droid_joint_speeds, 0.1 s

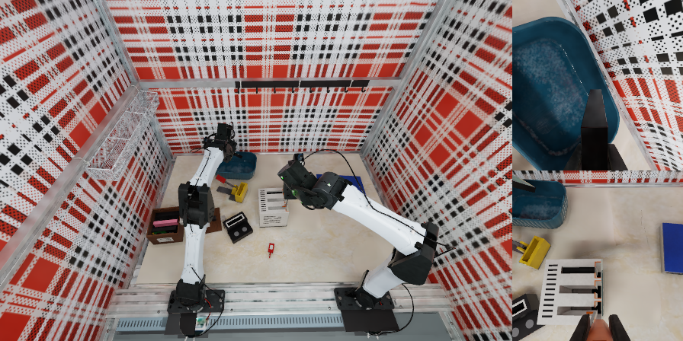R joints 52 92 98 -61 32 39, 312 -52 287, 71 7 -70, 7 -100 -3, 14. L joints -10 133 130 -45 -4 -70, 605 210 176, 66 -3 -75, 66 -45 60, 15. Camera -138 87 896, 65 -1 -76, -1 -100 0

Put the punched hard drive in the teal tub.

[0.00, 0.00, 0.00, 0.00, 0.00, 0.00, 1.00, 0.01, 0.06, -0.11, 0.21, -0.07, -0.24, 1.00]
